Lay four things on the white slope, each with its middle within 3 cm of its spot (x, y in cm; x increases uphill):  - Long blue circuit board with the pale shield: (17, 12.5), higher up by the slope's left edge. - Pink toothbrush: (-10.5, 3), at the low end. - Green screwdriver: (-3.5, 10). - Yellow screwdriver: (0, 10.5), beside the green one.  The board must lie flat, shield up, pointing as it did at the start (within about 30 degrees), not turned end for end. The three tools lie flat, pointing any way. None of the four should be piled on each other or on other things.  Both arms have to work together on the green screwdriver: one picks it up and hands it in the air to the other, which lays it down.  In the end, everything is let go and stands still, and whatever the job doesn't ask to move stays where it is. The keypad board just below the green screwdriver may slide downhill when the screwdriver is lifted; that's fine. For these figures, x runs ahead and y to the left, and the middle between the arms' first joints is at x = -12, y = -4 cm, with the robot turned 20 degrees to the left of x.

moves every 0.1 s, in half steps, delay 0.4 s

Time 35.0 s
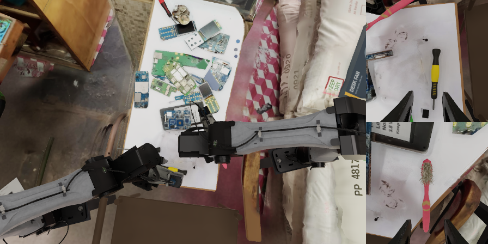C578 R531700271512598514591484537044 L490700253552585508477524406040

L521512488492504498500
L523510488494504497500
L523506488495504495500
L519502487494504497500
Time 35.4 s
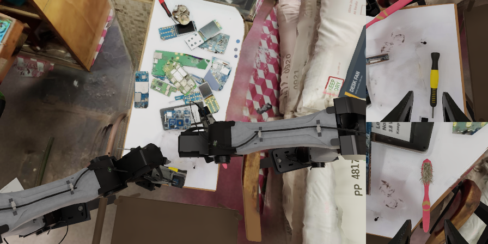C578 R531700271512598514591484537044 L492702253553585507476523406040

L513502486494502499500
L513500486494502499500
L513500488494502499500
L512500490494502499500
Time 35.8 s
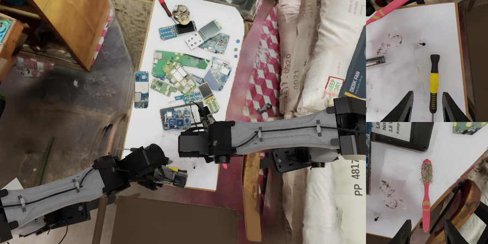C578 R531700271512598514591484537044 L494704253553584507476523406040

L512500490494502499500
L512500490494502499500
L512500490494502499500
L512500490494502499500
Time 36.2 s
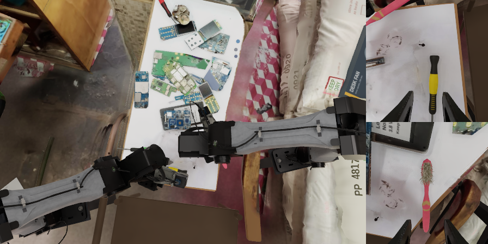C578 R531700271512598514591484537044 L494704253554584507476523406040

L512498490494502497500
L511492494
L511492498
L510492500
L510492500
L508492502
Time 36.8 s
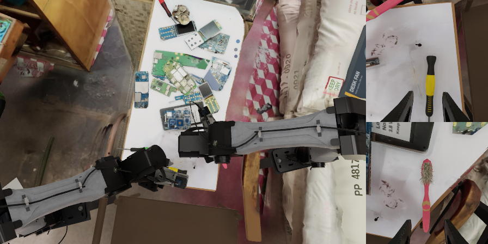C578 R531700271512598514591484537044 L494705252553585505476521405040

L508492502
L510492502
L510492502
L510492502
L510492502
L508492502
L506494501
L504496501
L504496501
